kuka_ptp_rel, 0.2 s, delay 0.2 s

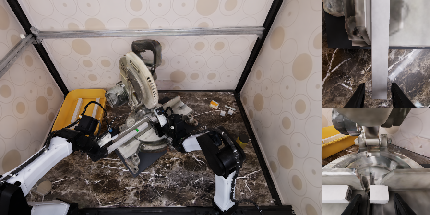R joints 29 110 49 40 -11 -4, 430 -36 105, 72 60 -34, 64 -77 -1, 48. L joints -17 75 53 -51 7 31, 253 204 113, 23 -21 -95, -76 -65 -4, 41. Camera -129 -65 882, 64 0 -77, -1 -100 -1

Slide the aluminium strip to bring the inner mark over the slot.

R: PTP_REL {A1 0.02, A2 0.09, A3 0.13, A4 0.01, A5 0.04, A6 0.01}
R: GRIP(47.6)
L: PTP_REL {A1 1.94, A2 -5.26, A3 -4.01, A4 1.40, A5 0.53, A6 1.85}
L: GRIP(41.8)
